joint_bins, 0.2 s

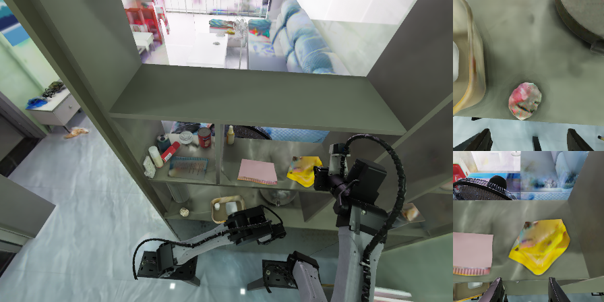R joints -19 51 65 -48 -15 -11, 272 -282 615, 84 -3 -53, -3 -100 2, 41. L joints -69 164 90 -1 -38 -67, 262 -153 78, 65 3 -76, 7 -100 1, 67. Camera -81 31 1127, 62 1 -79, 6 -100 3

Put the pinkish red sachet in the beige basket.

128 128 128 128 128 128 111 130 136 135 131 127 130 182
